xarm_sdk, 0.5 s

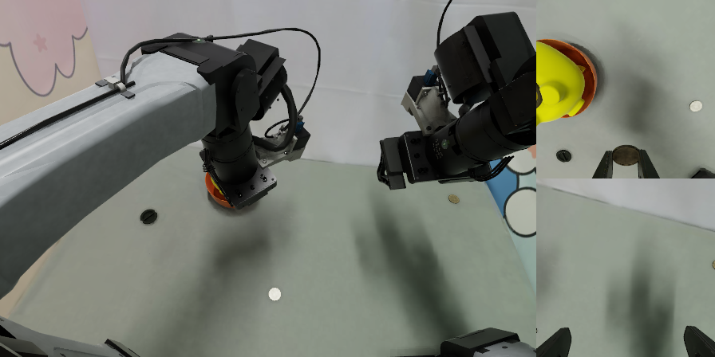R 264 -185 195, 36 3 -93, 8 -100 0, 88. L 258 68 154, 11 -9 -99, -85 -52 -5, 21. Camera 3 49 561, 57 -4 -82, -4 -100 1
right.set_servo_cartesian([263.9, -184.5, 195.3, 180.0, -21.2, 4.8])
right.set_gripper_position(811)
left.set_servo_cartesian([258.4, 68.4, 154.5, -177.3, -7.9, -58.8])
left.set_gripper_position(196)

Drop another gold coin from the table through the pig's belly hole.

right.set_servo_cartesian([263.8, -184.8, 195.1, 180.0, -21.3, 4.9])
right.set_gripper_position(807)
left.set_servo_cartesian([357.9, 94.3, 148.0, -179.6, -13.5, -23.2])
left.set_gripper_position(101)
